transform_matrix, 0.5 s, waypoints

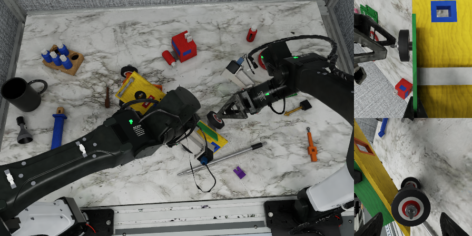R 262 -111 118, -14 80 -58, 48 -46 -75, 70. L 235 -11 159, 47 -44 -76, -41 66 -63, 4. Camera -24 27 790, 38 -1 -93, -5 -100 -1
right matrix: 0.866 0.480 -0.142 0.262 0.384 -0.456 0.803 -0.111 0.320 -0.749 -0.579 0.118; gripper: 0.070
left matrix: -0.781 -0.407 0.474 0.235 -0.610 0.659 -0.440 -0.011 -0.133 -0.632 -0.763 0.159; gripper: 0.004

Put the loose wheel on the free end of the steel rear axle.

right matrix: 0.790 0.612 0.015 0.170 0.415 -0.554 0.722 -0.154 0.451 -0.564 -0.692 0.285; gripper: 0.071
left matrix: -0.781 -0.401 0.480 0.236 -0.608 0.663 -0.436 -0.010 -0.143 -0.632 -0.762 0.159; gripper: 0.000
